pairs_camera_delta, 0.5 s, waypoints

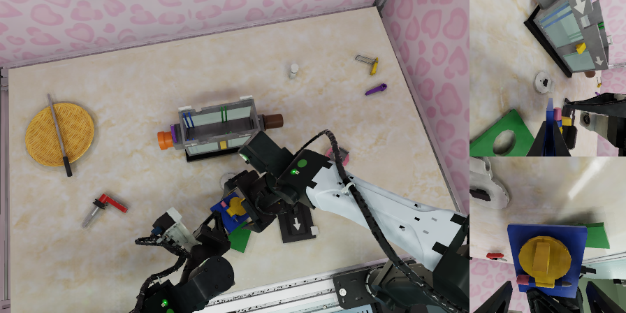R 3 121 671, -55 49 67, 57 81 -12, 75. L -42 133 666, 20 -65 74, 49 -58 -65, 7. Camera 767, 0 -28 -96

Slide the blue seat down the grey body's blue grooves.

R: position x=+17 y=-18 z=-25 rotation rx=+0.1 ry=-0.6 rz=-0.4 grip=-1 | L: rotation rx=+0.1 ry=+0.0 rz=+0.0 grip=-7
